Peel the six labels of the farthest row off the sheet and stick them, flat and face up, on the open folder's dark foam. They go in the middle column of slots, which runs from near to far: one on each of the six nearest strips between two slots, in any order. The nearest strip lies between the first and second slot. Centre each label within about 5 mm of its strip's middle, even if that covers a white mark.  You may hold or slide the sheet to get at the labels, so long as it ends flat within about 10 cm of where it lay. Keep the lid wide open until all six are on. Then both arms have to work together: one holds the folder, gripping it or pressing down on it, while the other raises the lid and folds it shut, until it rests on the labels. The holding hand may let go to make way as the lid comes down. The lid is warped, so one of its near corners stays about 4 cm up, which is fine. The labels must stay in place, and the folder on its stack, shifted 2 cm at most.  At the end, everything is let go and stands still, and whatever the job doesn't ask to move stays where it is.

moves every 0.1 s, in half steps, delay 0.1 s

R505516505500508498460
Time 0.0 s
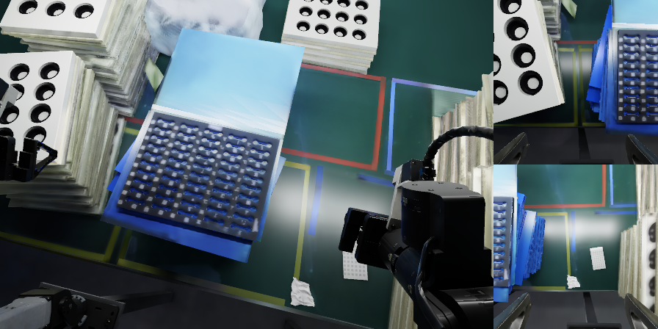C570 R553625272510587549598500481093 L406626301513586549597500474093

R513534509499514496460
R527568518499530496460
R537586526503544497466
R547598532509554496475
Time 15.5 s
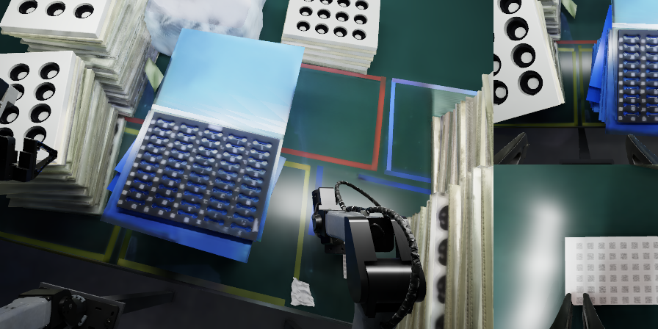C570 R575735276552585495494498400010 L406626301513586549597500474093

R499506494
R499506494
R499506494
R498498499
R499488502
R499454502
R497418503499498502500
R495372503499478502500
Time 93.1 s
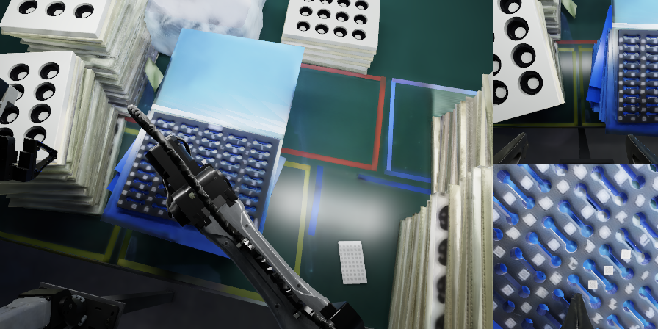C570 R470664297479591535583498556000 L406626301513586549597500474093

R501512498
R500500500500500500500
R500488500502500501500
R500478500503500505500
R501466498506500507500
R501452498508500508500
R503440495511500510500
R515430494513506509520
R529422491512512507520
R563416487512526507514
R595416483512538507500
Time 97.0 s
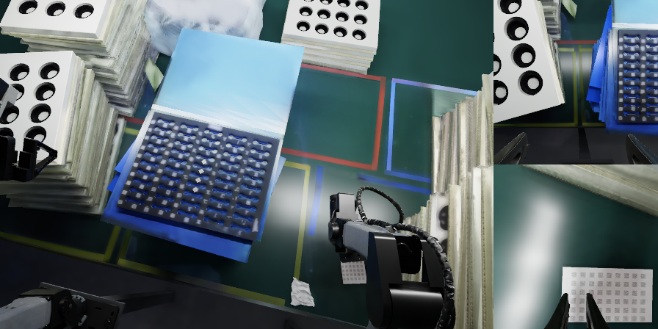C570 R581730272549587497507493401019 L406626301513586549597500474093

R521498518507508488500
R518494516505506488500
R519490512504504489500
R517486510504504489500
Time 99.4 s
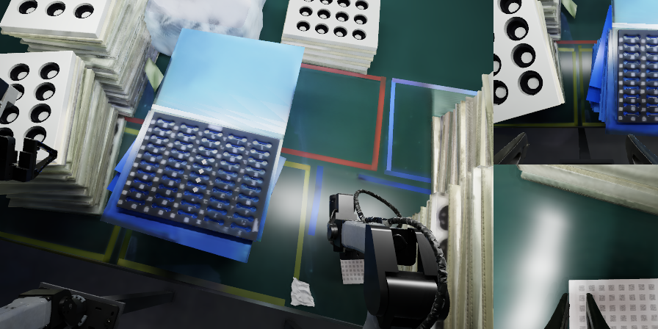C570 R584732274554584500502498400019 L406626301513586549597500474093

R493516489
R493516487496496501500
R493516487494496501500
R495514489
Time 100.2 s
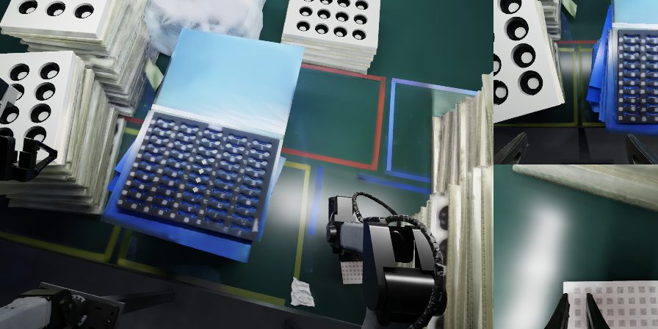C570 R584734273554584499503497400019 L406626301513586549597500474093

R496508499
R494508499
R494504499
R494504499
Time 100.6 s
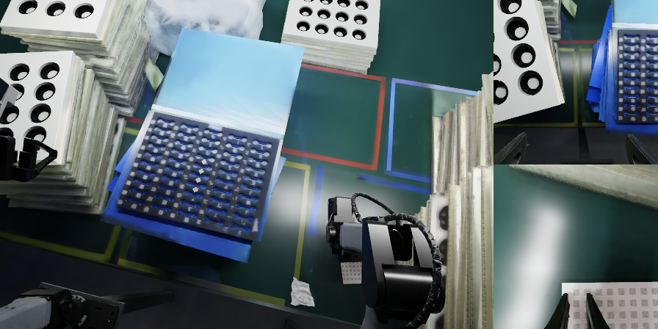C570 R584735273554584499503497400019 L406626301513586549597500474093

R494504499
R494504499
R494504499
R494504499
R496504499
R496504499
R498502499
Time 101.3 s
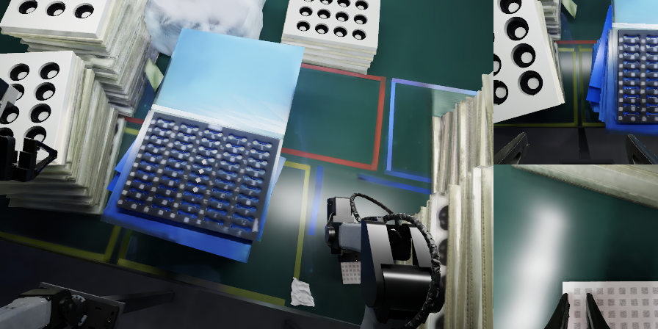C570 R583735273555584499504497400019 L406626301513586549597500474093

R498502499
R498502499
R498502499
R498502499
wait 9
R498502499500500502487
R500502498500500502487
R499502496498500500494
hold
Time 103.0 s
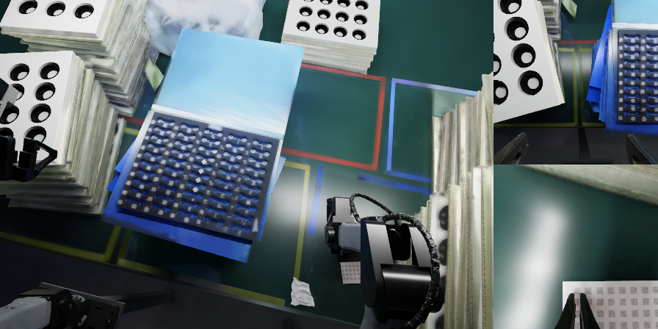C570 R583735273554584500504497400007 L406626301513586549597500474093

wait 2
R502492501
R503482505
R503448505
R501412504500498500500
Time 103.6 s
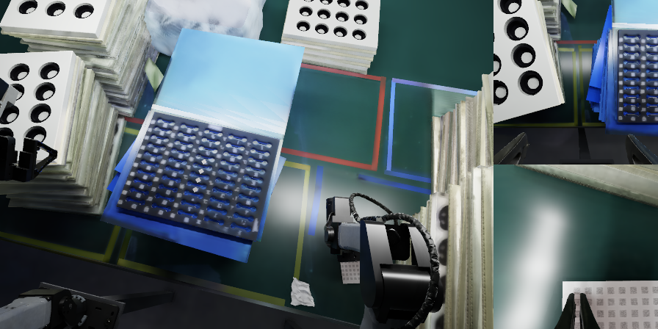C570 R583735273554584500504497400007 L406626301513586549597500474093

R498366507502480500500
R501330512505460495500
R495318514504444493500
R490322511500436492500
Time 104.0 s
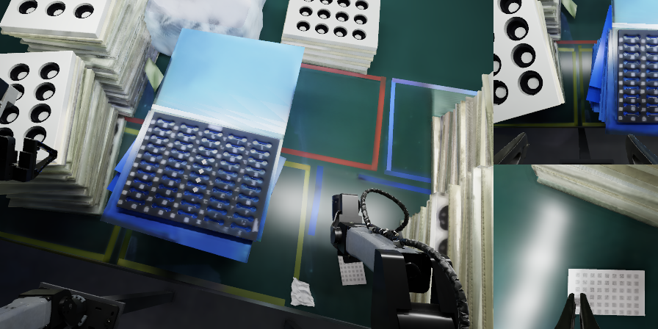C570 R581718273550586506514498401007 L406626301513586549597500474093

R481330507498432490500
R475334500496432491500
R471336499494430491500
R468332504496432491500
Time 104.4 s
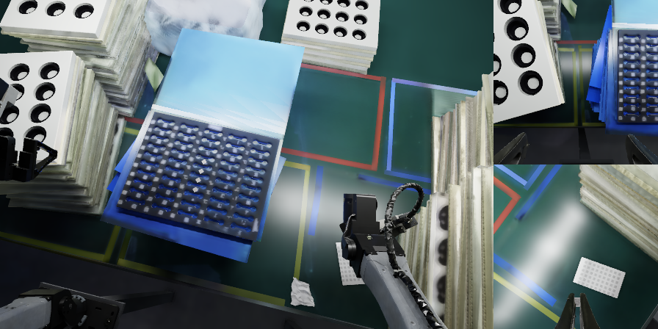C570 R576694276545586523545500411007 L406626301513586549597500474093

R462326513500430490500
R454328513500430492500
R434340510500432492500
R419350507500432492500
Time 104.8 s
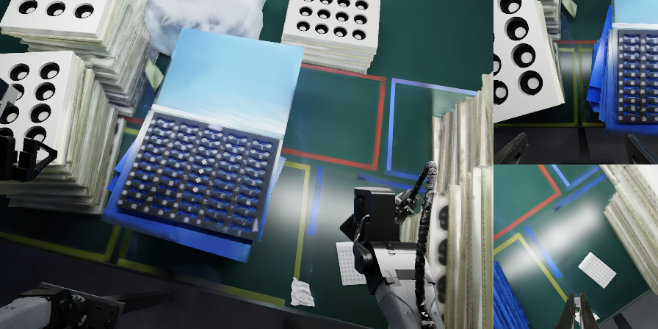C570 R568670279535586537573500432007 L406626301513586549597500474093

R397376506502432491500
R384392507504436493500
R373422510507438494500
R366442516507440496500
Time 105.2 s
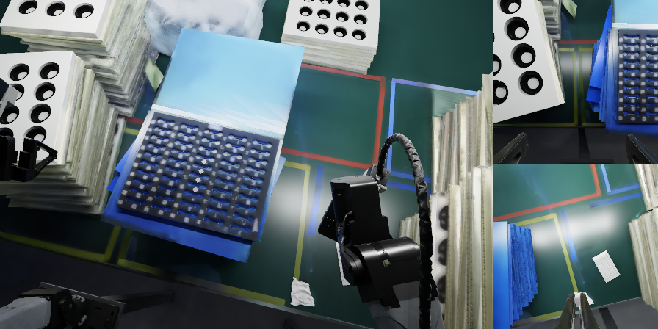C570 R548654282519587546593499463007 L406626301513586549597500474093

R363464522507442496500
R361470529509442496500
R358464534514442499500
R355458539517442502500
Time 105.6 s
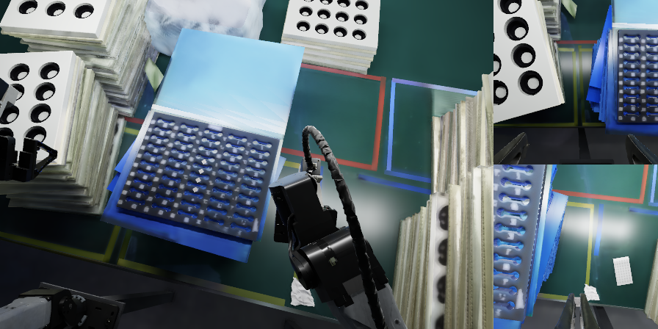C570 R523654283504589546600497497007 L406626301513586549597500474093

R352456544520442506500
R349454547520440506500
R346458545518440508500
R344458546518438508500
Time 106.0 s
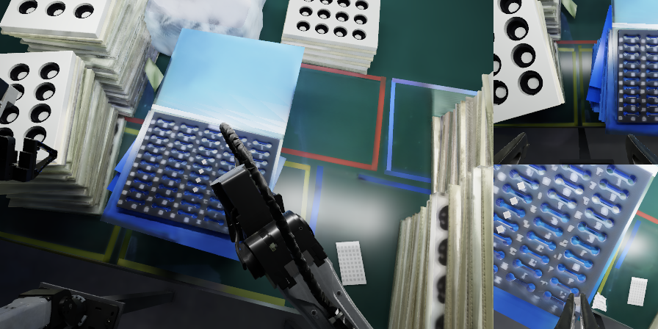C570 R498654286489589543596498529007 L406626301513586549597500474093

R362468541518448508500
R379474537518460508500
R412480529518476508500
R433480528518488508500
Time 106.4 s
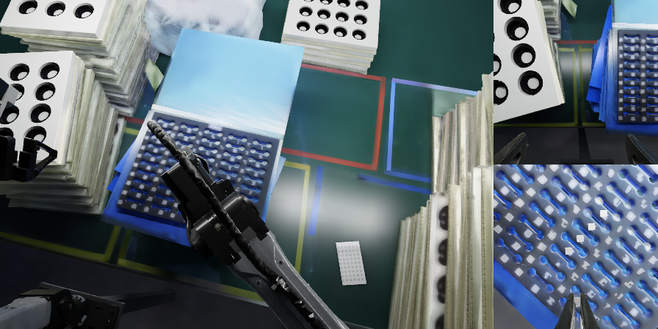C570 R477657289477589538585499553007 L406626301513586549597500474093

R456476529518496508500
R467470533519500510500
R477464532519502510500
R480462529519502510500
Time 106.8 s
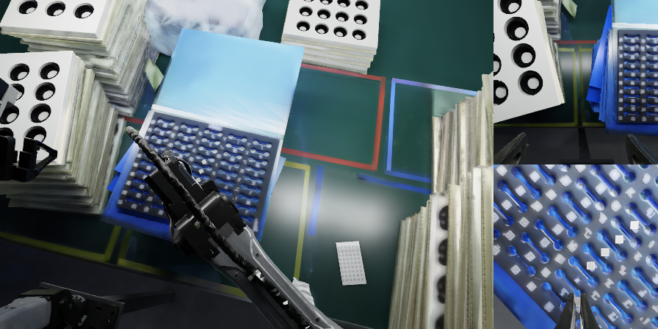C570 R471661289476590537583499556007 L406626301513586549597500474093

R484458528519502510500
R486458526517502510500
R488460526517504510500
R488460526516504508500
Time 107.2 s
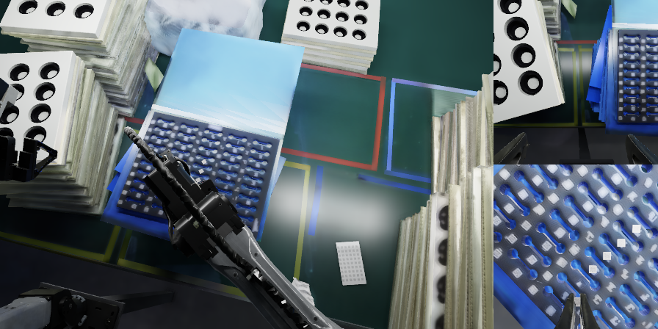C570 R470661289475589538582499557007 L406626301513586549597500474093

R490460525516504508500
R491462523514502507500
R496470517512502505500
R501480512509502502500
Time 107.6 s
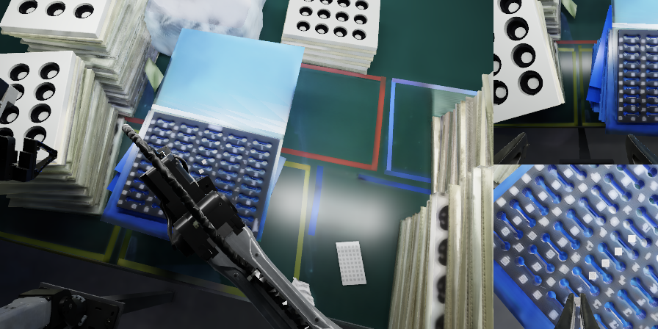C570 R468658291472587541583499556007 L406626301513586549597500474093

R503488505
R504492501
R504492499
R501494498
